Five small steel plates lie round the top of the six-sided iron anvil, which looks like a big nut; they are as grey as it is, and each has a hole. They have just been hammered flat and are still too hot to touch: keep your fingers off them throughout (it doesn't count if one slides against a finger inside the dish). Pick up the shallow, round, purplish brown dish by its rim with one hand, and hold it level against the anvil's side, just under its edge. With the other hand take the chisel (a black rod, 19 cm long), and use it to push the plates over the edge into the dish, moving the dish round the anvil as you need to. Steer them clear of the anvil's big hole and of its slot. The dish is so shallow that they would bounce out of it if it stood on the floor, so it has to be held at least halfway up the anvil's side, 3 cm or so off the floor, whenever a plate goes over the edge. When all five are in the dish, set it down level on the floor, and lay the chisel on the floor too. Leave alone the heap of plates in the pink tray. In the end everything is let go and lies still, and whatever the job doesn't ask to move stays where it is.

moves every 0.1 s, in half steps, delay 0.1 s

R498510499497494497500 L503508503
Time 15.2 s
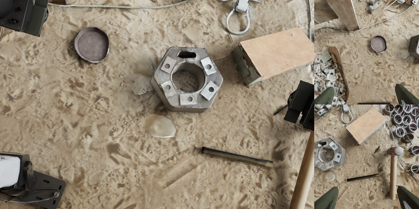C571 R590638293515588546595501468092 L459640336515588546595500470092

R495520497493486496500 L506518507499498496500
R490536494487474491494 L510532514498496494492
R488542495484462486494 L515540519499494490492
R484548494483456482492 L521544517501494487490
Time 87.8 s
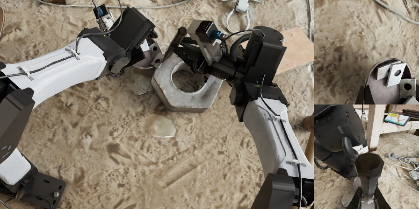C571 R531665336420529552552493585020 L506699344514588546589469533004

R482504509498494501490
R483504505498494501490
R485504504
R485502504498496501490
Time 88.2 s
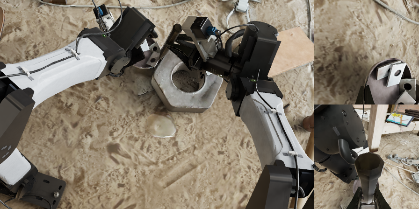C571 R529666338418529550550493586020 L506699344514588546589469533004

R485502504
R488498501499496502490
R492496500
R494496500
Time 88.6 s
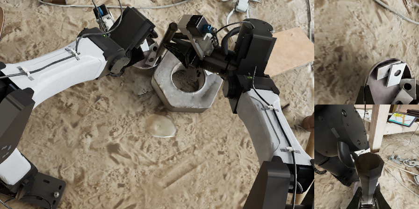C571 R527666338418530549549493587020 L506699344514588546589469533004

R495496497
R495498497
R495498497
R495498497
R495498497
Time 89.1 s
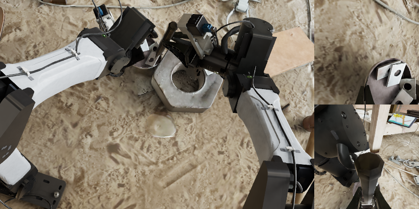C571 R527665338418529548549493587020 L506699344514588546589469533004

hold
hold
hold
hold
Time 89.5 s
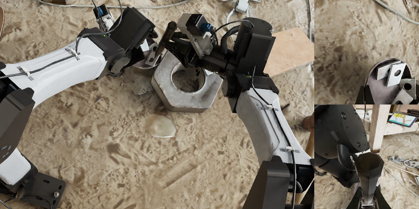C571 R526665338417529548549494587020 L506699344514588546589469533004

R498490494504498499490
R498480492506498498490
R502466485512500499490 L497502503
R505450478516502498490 L493502506
R526452466516514500490 L494504524
R548460456515526500490 L499504542500504500497
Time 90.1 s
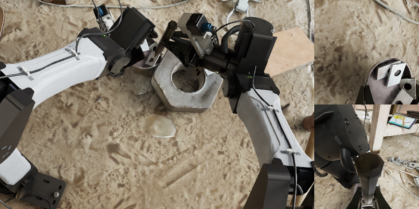C571 R527659336418525551549487586020 L506699345514588546589469533004

R567488449503538503490 L519504565501508502497
R582512458495548503490 L539504577501514502497
R567520472490542503490 L538502558500514500497
R572520475492546502490 L541504551498516501497
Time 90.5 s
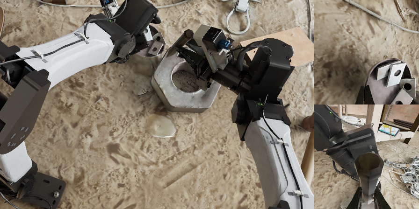C571 R535657330427522564563486576020 L511700356515588545591469529004

R582518472495550503490 L545506552496518501497
R596520464495558503490 L564504555498518501497
R598520464493560506490 L574504545498518501497
R596522464495558505490 L582500530498518501497
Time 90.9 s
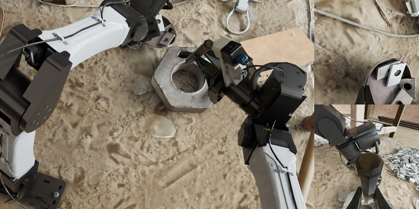C571 R546657326441521578577488562020 L518700364517588544592471524004

R598524464495558505490 L591498517498520501497
R574524474495544503490 L571498504498516499497
R558526478494536502490 L568498505499516498497
R549528481494530502490 L560498507499512498497
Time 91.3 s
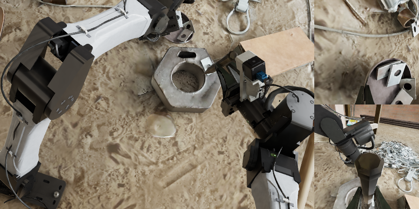C571 R556657321457520588588490546020 L531700366520589542594471517004

R546530479494528500490 L561496513501512498497
R537528484494524500490 L545500505499510498497
R531532500492518500490 L537498500501508498497
R527540509488514501490 L532496498501506496497
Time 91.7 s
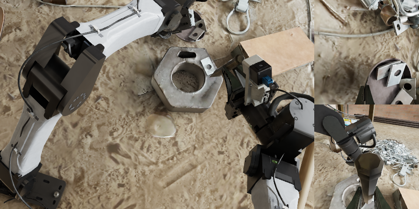C571 R558658321461520590590491542020 L537699368522588542594470513004

R526544514486514502490 L532494498501506496497
R525536516488512501490 L525496493
R521520517492510500490 L518498489
R520510520496510499490 L511500487
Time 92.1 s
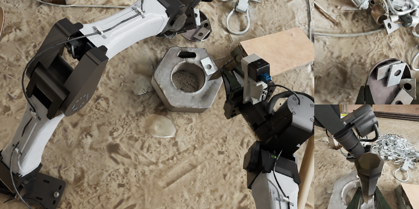C571 R559664322461526588591496542020 L540698367524587542594469511004

R520502520498510499490 L509500485
R518500520499508496490 L506498482
R514500521499508496490 L505498480
R513498517501508496490 L503498481
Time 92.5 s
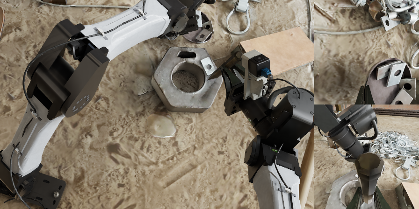C571 R560665325460527588591498542020 L541698366524587542594469510004

R513498511501508496490 L500498484
R517496508501510496490 L496500486
R517494508503510495490 L495498489
R516494506501510496490 L495498489
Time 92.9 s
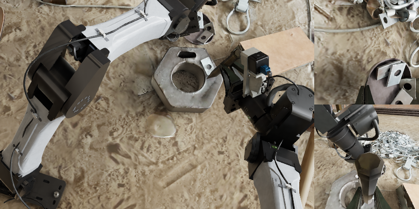C571 R559665325460527587591498542020 L541698365524588542595469510004

R516496506501510496490 L497494490
R514496505501508496490 L500488494
R509498504 L503484497
R504498501 L502480499
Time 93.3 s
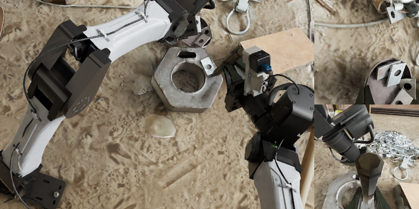C571 R561665326464528589592496539020 L541700364523588540595470511004

L502484501
L502492499
hold
L500506500
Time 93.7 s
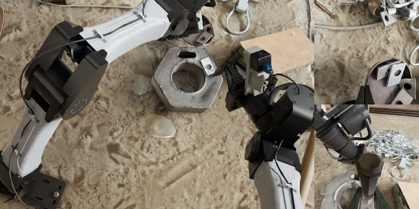C571 R562665326465528589592496538020 L541697364525587542594468511004

L500506500
L500506500
L500504500
L500506500
L500506500
L500504500
L500504500
R498498501 L502504499
R499498502 L503506497
R499498504 L505506495
R500498506 L508508492
R500500508501498502490 L507508494
R501502510 L505508495
R499506511 L500508500
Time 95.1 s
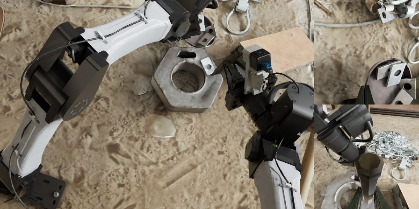C571 R561664327464527589592495538020 L542697363526587541594468510004

R497510513 L498508501
R497514513495498503490 L498508501
R499514513495498503490 L498508501
R499514513 L498508501
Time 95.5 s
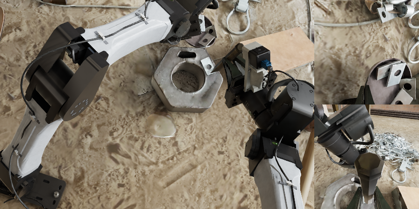C571 R561663328463527589592494539020 L543697363526587541594468510004

R499516513495498503490 L498508501
R497518513495498503490 L498508501
R499516513495498503490 L498508501
R497514511495498503490 L498506501
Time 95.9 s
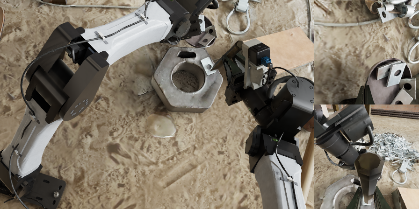C571 R560663329463527589591495540020 L542697363526587541594468510004

R499514513 L498506501
R497514513495498503490 L498506501
R497518513495498503490 L498506501
R499518513495498503490 L500506500
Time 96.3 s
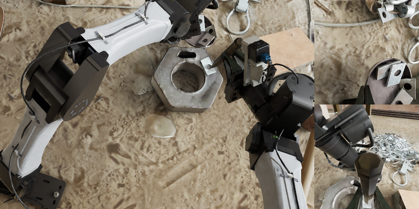C571 R560662331462527588591495541020 L542697363525587542594468511004

R499518513495498503490 L500504500
R499516513495498503490 L500504500
R497514511 L500504500
R497514511 L500504500
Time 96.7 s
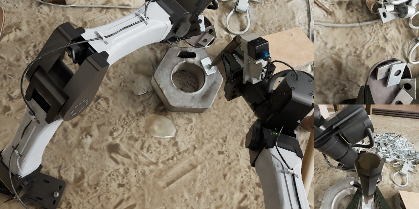C571 R560662332461527588591495541020 L542697363525587542594468511004

R497516513495496503490
R497518513495498503490
R497518513495498503490
R495518512495496503490
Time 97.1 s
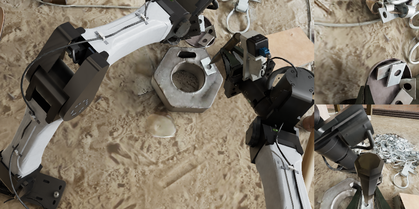C571 R559662333461527588591495542020 L542698363525587542594468511004

R497516513
R497516513
R495516512
R495516512
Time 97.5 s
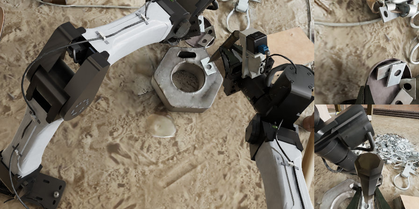C571 R559662334460527587590495543020 L542698363525588542594468511004

R497516513
R497516513496498501490
R499516513
R499518513
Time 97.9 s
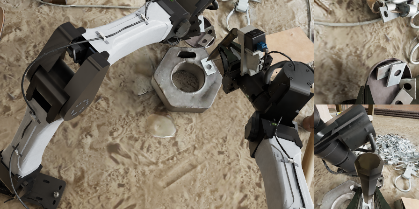C571 R558662336459527587590495544020 L542698363525588542594468511004

R500518515495498503490
R498518515495498503490
R498516515
R497516513
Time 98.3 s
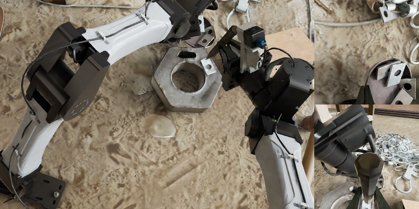C571 R558662337458528587589495544020 L542698363525588542594468511004

R497516513
R497518513496498501490
R498518515
R500518515
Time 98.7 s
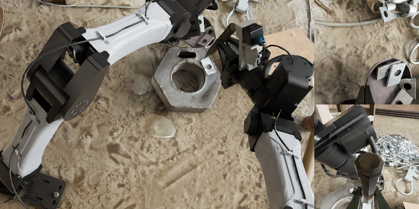C571 R557662338458528586589495545020 L542698363525588542594468511004

R500516515
R500516515497498503490
R500518515
R500518515
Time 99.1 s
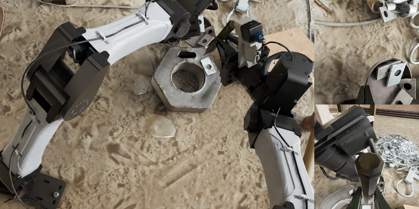C571 R557662340457527586589495546020 L542698363525588542594468511004

R497518513
R495516514
R497516513496498501490
R498516517
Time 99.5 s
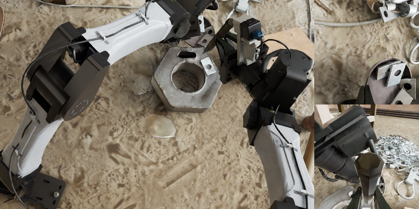C571 R556661341456527586588495547020 L542698363525588541594468511004

R499516519494498502490
R495518520495496503490
R494522522495496503490
R494524522495496503490
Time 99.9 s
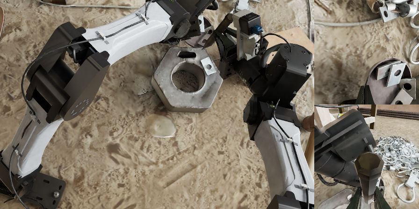C571 R556661343456527585588495547020 L542698363525588541594468511004

R492520523496496501490
R492518525
R492518525497496503490
R495522522495498503490
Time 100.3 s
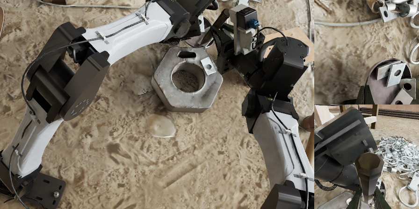C571 R554661347454527584587495549020 L542698363525588541594468511004

R497522519495498503490
R495520520
R494518518
R495516514496498501490
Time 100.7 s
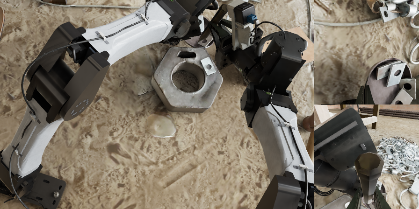C571 R553662349453527584586495550020 L542698363525588541594468511004

R499514511
R501516510
R502522508
R502526506495500503490
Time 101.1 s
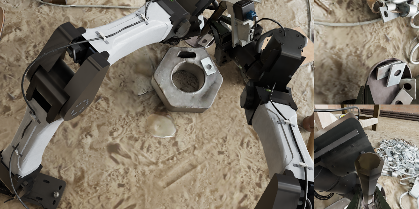C571 R553660350453526584586494550020 L542698363525588541594468511004

R502526506495500503490
R501526504494500502490
R501524502494500502490
R500514500
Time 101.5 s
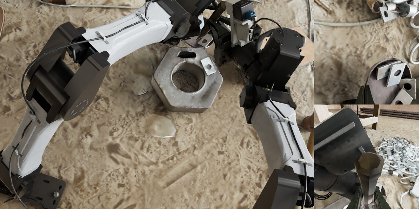C571 R553662350453528584586495551020 L542698363525588541594468511004

R500508500
R499506498
R499504498
R499504498
R499504498
R499504498
R499504498
R499504498
R499504498
R499504498
R499504498
R499504498
R499504498
R499504498
R499504498
R499504498
R499504498
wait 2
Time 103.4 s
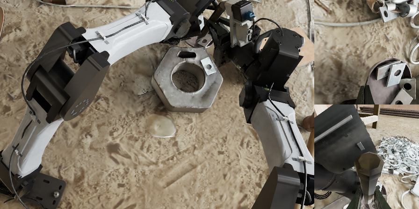C571 R553663350452528583586496551020 L542698363525588541594468511004

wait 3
R499492498502500499490
R498482494504500501490
R500468484508500500490
R499454473512500499490
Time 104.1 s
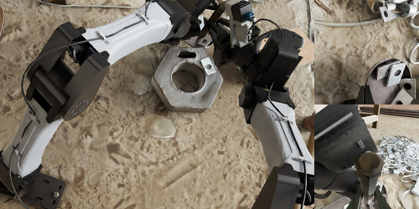C571 R553664350452528583586497550020 L542698363525588541594468511004

R511454447514506496490
R522452428515510496490
R524460425514512496490
R534472425512514497490
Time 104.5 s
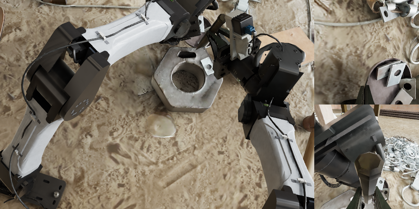C571 R554661339455526586588494547020 L542698363525588541594468511004

R536484424510516497490
R538490417508516498490
R527484445508512498490
R525486452505510497490
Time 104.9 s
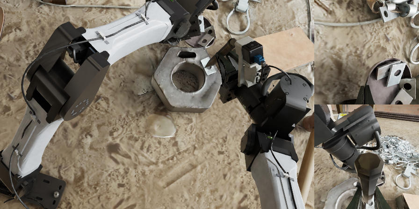C571 R558662328462524589591493541020 L542698363525588541594468511004

R523494453504510499490
R525500448502510499490
R517494462503506497490
R511498489499502498490
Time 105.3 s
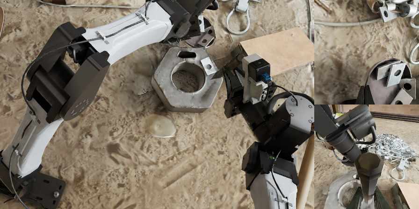C571 R561663321466524591593493537020 L542698363525588541594468511004

R508504506498500501490
R509506510496500501490
R508506516
R507496519499498498490
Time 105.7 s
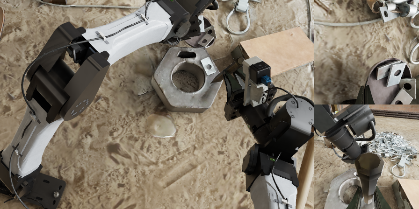C571 R561666322465527590593496537020 L542698363525588541594468511004

R504490522499498498490
R506490521
R506490523499500498490
R504492524498498499490
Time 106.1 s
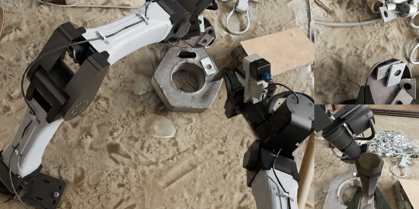C571 R561666323464527589592496538020 L542698363525588541594468511004

R506492521
R504492515
R505492511
R505492511
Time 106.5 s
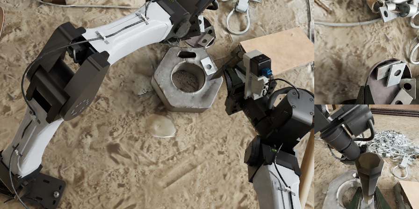C571 R561666325463527589592497539020 L542698363525588541594468511004

R505492511
R505494511
R504494507
R503494505
R503494503
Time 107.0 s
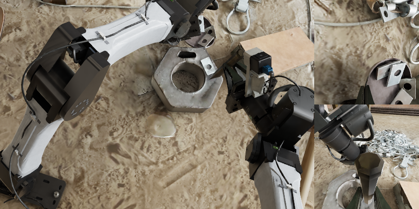C571 R561665326463528588592498539020 L542698363525588541594468511004

R503494503
R503494503
R503494503
R502494501
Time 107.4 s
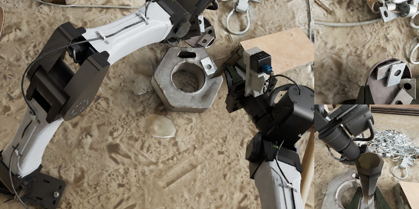C571 R562665326463528588592497539020 L542698363525588541594468511004

R502494501
R502496501
R502496499
R500496500
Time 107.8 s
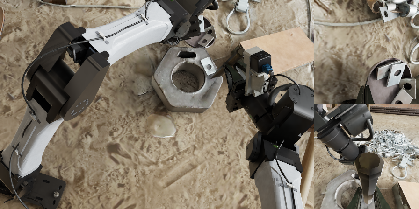C571 R562665326464529589592496539020 L542698363525588541594468511004

R500496500
R500496500
R500496500
R500496500
R500496500
hold
R500496500
R500496500
R501498502
R499500502
R499502504
R499504504
R499508504
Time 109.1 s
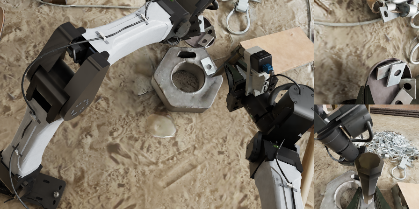C571 R562665326464528589592495539020 L542698363525588541594468511004

R497508505
R497508505
R497508503
R499506502
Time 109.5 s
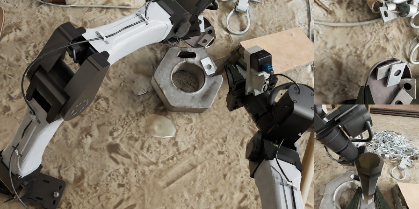C571 R562665327464528589592495539020 L542698363525588541594468511004

R499506502
R499506502
R498506501
R498504501
hold
